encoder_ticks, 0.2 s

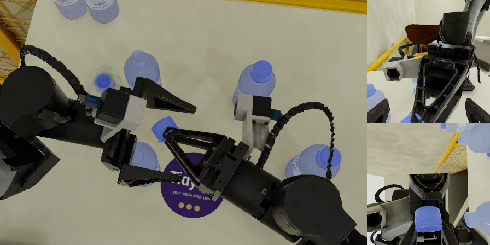R joints 51 73 21 52 -14 91, 211 8 224, 43 90 -1, -2 0 -100, 30. L joints -33 87 30 57 60 0, 209 -2 222, -7 -100 0, -100 7 1, 92. Camera 92 -22 701, 29 4 -96, 13 -99 0
2625,2883,2288,2638,1891,3078,30,1670,3039,2388,2692,2736,2049,92

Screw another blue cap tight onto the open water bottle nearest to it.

2598,2886,2292,2632,1789,3069,0,1684,3041,2394,2684,2779,2053,93
